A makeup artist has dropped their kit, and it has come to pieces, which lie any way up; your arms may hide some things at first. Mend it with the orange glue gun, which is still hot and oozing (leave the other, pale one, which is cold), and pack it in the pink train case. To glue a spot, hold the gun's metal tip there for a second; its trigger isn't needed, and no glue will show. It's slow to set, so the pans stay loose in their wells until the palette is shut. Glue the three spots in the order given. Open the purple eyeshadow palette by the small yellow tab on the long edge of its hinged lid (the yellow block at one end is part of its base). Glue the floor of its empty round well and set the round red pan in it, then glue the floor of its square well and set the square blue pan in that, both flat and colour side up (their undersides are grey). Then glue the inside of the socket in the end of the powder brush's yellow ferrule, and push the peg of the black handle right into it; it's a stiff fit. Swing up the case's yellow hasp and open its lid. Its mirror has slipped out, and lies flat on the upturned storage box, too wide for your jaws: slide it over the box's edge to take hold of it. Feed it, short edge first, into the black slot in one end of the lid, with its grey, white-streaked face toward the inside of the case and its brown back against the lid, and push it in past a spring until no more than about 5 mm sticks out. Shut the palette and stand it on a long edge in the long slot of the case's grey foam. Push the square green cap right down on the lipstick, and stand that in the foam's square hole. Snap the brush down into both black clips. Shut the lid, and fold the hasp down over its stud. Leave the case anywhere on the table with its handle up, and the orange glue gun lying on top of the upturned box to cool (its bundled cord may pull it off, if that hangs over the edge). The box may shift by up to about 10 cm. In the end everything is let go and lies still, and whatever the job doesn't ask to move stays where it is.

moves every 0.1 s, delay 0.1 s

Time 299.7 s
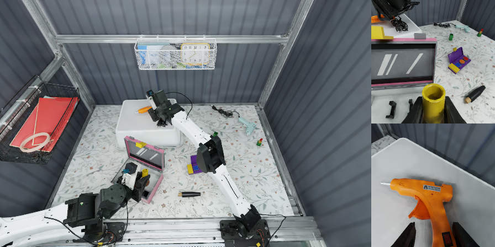C550 R459678421455562565580495560046 L461671326549539578586494449023

R500495506503502501500
R505483499502499502500
R509471493502497504500
R515454484500495506500
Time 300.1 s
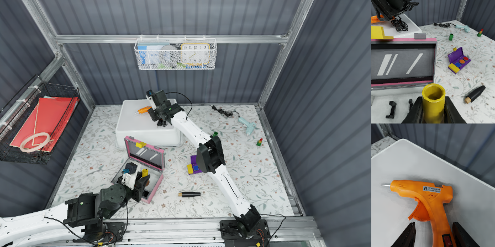C550 R459678422455561565580496559046 L461671326549539578586494449023

R520436476499492508500
R515438482501493508500
R513446491503496507500
R509460498505498505500
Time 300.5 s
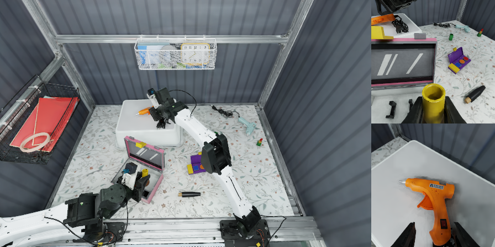C550 R461669415449562560577501564046 L461671326549539578586494449023

R507473499504498503500
R506474500504499503500
R507473500504499503500
R507473501504499503500
